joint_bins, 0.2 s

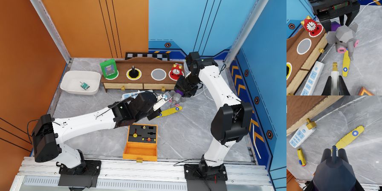R joints 12 103 97 -75 -17 40, 347 -177 180, 7 32 -95, -44 -84 -32, 47. L joints -62 88 70 -18 -18 13, 260 -70 227, 63 -52 -57, -77 -53 -37, 12. Camera -134 -26 905, 54 4 -84, 4 -100 -2

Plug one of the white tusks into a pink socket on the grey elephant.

130 128 129 128 129 132 0 128 128 128 128 128 128 0
